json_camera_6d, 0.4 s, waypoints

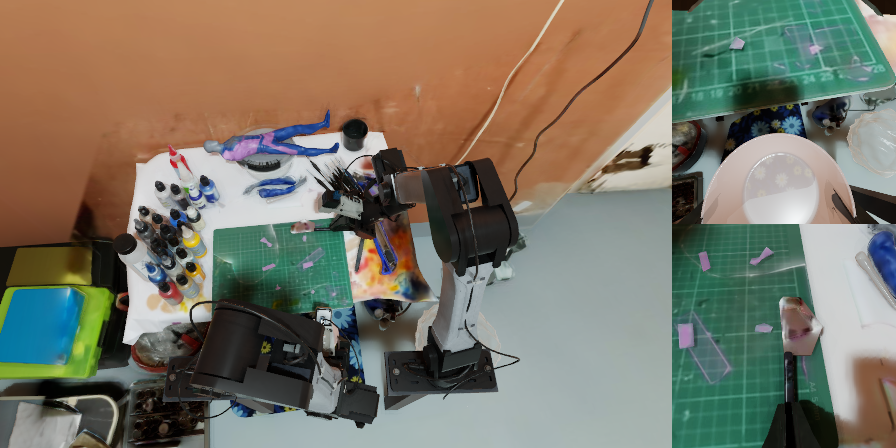R -2 6 936, -75 33 57, -5 -89 45, 6. L -31 243 870, 0 -31 95, 100 6 2, 67. Camera 847, 2 -47 -88
{"right": {"position": [-0.002, 0.006, 0.936], "rotation": [-0.657, -0.312, -0.687, -0.051, -0.890, 0.453], "gripper": 0.006}, "left": {"position": [-0.031, 0.243, 0.870], "rotation": [0.062, -0.949, -0.308, 0.998, 0.059, 0.021], "gripper": 0.067}}

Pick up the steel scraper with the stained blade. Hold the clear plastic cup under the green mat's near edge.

{"right": {"position": [-0.003, 0.009, 0.940], "rotation": [-0.684, -0.274, -0.676, -0.061, -0.902, 0.427], "gripper": 0.002}, "left": {"position": [-0.036, 0.229, 0.877], "rotation": [0.046, -0.950, -0.309, 0.999, 0.040, 0.028], "gripper": 0.066}}
